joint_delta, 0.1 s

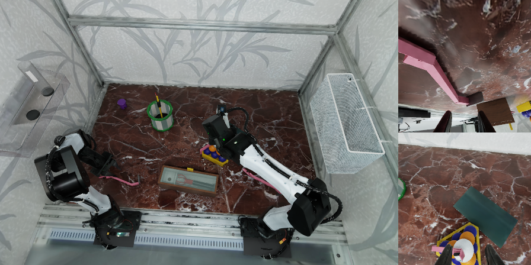R joints 44 81 68 -36 31 27, 331 -105 219, 75 2 -66, 7 -100 6, 31. L joints 30 93 52 -70 23 -29, 186 334 56, -9 -50 -86, 90 -41 14, 28. Camera -139 -43 972, 51 3 -86, 6 -100 0

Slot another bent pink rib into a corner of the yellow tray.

R500500500500500500501 L529511514464470474500
